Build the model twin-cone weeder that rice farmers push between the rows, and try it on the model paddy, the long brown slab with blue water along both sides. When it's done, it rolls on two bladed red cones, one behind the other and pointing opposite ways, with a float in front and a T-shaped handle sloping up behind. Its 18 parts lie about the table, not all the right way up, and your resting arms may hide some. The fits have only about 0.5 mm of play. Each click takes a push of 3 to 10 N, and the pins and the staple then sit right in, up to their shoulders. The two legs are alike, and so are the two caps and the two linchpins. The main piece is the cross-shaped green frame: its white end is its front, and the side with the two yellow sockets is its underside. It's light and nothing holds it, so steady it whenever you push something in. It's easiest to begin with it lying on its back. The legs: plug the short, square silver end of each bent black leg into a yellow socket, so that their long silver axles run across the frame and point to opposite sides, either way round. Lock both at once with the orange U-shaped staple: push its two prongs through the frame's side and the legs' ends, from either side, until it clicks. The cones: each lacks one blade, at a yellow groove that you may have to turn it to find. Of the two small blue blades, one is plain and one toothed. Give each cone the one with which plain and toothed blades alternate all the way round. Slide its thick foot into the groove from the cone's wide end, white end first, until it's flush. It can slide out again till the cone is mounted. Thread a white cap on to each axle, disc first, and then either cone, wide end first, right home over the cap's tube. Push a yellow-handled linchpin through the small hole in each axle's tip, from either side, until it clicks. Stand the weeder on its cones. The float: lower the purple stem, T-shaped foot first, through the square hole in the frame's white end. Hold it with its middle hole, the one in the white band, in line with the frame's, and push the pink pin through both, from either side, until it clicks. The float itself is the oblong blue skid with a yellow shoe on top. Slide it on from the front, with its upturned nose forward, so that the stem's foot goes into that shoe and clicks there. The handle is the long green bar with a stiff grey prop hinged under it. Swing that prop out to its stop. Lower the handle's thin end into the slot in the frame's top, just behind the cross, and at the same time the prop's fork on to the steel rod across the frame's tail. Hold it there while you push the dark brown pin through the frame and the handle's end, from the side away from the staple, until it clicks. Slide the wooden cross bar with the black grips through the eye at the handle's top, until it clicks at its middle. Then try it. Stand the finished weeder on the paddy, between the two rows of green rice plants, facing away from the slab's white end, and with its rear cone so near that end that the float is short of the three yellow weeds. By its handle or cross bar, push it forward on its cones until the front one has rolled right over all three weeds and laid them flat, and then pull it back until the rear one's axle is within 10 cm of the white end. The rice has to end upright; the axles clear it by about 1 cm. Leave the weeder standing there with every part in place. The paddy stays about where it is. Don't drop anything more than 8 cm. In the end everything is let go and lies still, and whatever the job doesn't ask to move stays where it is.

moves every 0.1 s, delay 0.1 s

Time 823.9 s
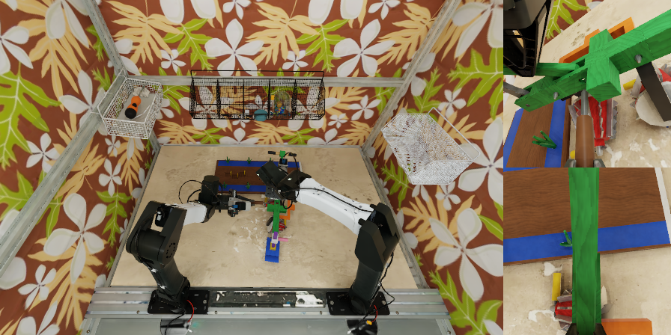C551 R528684370507581558599501488009 L504692358595527516496559419012

R499506501497499501492
R499506501497500501492
R499506501497500500492
R499505501497500500492
R499505501497500500492
R499505501497500500492
R499506501497500500492
R499506501497500500492
R499506502497500500492
R499506502497500500492
R499506501497500500492
R499506501497499501492
R499506502497500500492
R499506502497500500492
R499506501497500501492
R499506502497500501492
R499506502497500500492
R499506501497499500492
R499506502497500500492
R499506501497500500492
R499506501497499500492
R499506502497499500492
R499507503497500501492
R499507503497500501492
R499507503497500501492
R499507503497499500492
R499507503497499500492
R499507503497500501492
R499507503497500501492
R499507503497500501492
R499507503497499500492
R499507503497499500492
R499507503497500501492
R499507503497500501492
R499507503497500501492
R499507503497499500492
R499507503497499500492
R499507503497500500492
R499507503497500501492
R499507503497500501492
R499507503497499500492
R499507503497499500492
R499507503497500501492
R499507503497500501492
R499507503497500501492
R499507503497499500492
R499507503497499500492
R499507503497500501492
R499508503497500501492
R499509504496500501492
R499510504496499501492
R499511504496499501492
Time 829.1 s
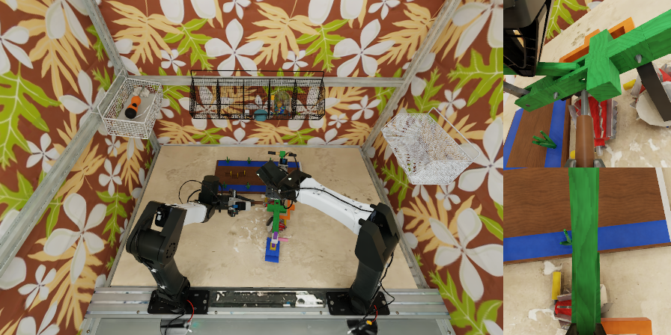C551 R528684370506582557599501488009 L504692358595527516496559419012

R499511504496499500492
R499512505496499500492
R499512505496499500492
R499512504496499500492
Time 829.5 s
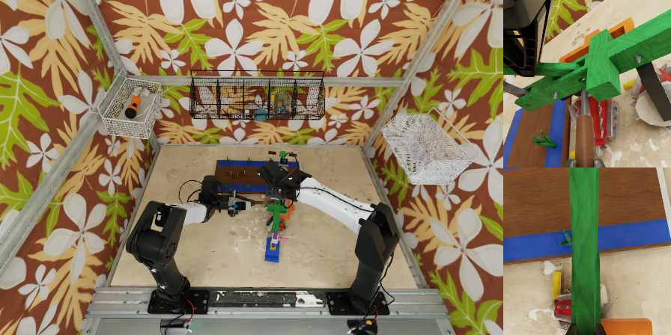C551 R528684370506582557599502487009 L504692358595527516496559419012

R498512504496499500492
R498511504496499500492
R499511504496499500492
R499511504496499500492
R498511504496499499492
R498511504497499499492
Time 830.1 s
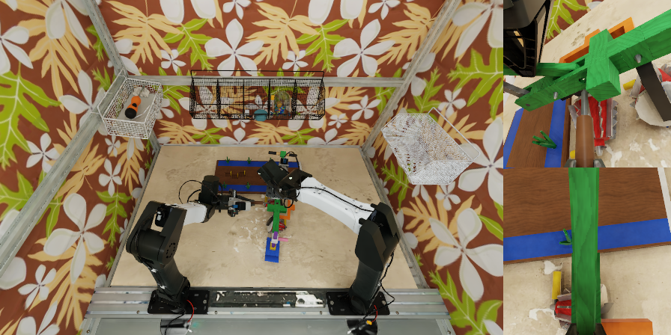C551 R528684370505582556599502487009 L504692358595527516496559419012

R498511504497499499492
R499512504496499499492
R499512504496499499492
R499512504496499499492
R499512504496499499492
R499512504496499499492
R499511503497499499492
R498508500
R498506499
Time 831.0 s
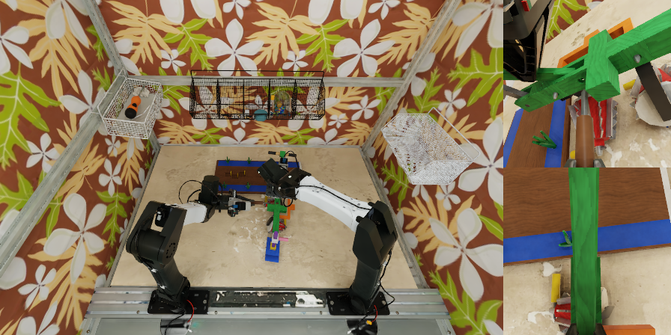C551 R528685371506583555599501488009 L504692358595527516496559419012

R499506499
R499506499
R499506499
R499506499
R499506499
R499506499
R499506499
R499505499
R499505499
R499505499 L501500502500502500490
R499505499 L503500504500504500490
R499505499 L504499506500506500490
R499505499 L505501507499507501490
R499505499 L505505503498506501490
